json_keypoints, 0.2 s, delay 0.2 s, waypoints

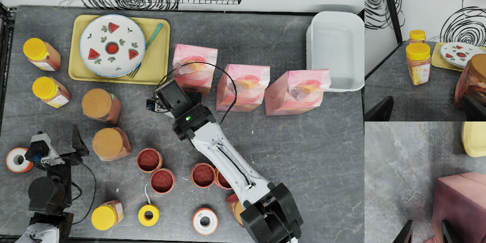R 465 -23 30, 43 -5 -90, 90 -8 44, 39. L 356 323 108, 95 21 -23, 22 -98 3, 90. Camera 277 3 865, 15 -1 -99, 2 -100 1
{"right": {"points": [412.8, -16.6, 138.0, 438.6, -20.4, 17.3, 491.2, -25.3, 42.9]}, "left": {"points": [241.6, 297.9, 136.0, 367.8, 269.1, 110.0, 343.7, 376.4, 107.0]}}

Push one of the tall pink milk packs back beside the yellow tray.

{"right": {"points": [455.2, -38.4, 141.8, 491.9, -37.4, 23.7, 542.9, -40.3, 54.7]}}
